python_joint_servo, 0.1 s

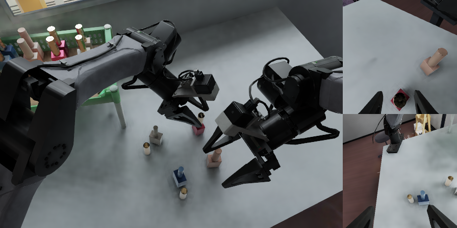R joints 16 93 59 -70 -63 -89, 183 -96 159, -35 83 -43, 93 26 -26, 76. L joints -35 140 116 -54 55 77, 333 -90 76, -38 -72 -58, -88 47 0, 46. Camera 24 13 627, 49 -5 -87, -6 -100 3
right.servo_j([0.276, 1.616, 1.033, -1.219, -1.098, -1.555])
right.gripper.move(0.076)
left.servo_j([-0.609, 2.450, 2.023, -0.945, 0.956, 1.345])
left.gripper.move(0.046)

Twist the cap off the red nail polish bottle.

right.gripper.move(0.077)
left.servo_j([-0.610, 2.455, 2.022, -0.946, 0.959, 1.347])
